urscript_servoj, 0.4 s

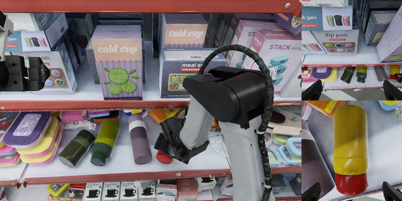R joints 27 123 35 29 12 49, 330 -100 104, 54 4 -84, -34 -90 -26, 93. L joints 18 51 64 -49 16 11, 269 271 514, 83 -1 -55, -2 -100 0, 93. Camera -86 3 757, 73 -3 -68, -3 -100 1
servoj([0.4687, 2.1428, 0.6042, 0.5059, 0.2099, 0.8490]) # right
rq_move(0) # right
servoj([0.3138, 0.8836, 1.1213, -0.8540, 0.2726, 0.1886]) # left
rq_move(0) # left

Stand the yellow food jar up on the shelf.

servoj([0.4444, 2.3282, 0.7101, 0.5951, 0.1951, 0.8272]) # right
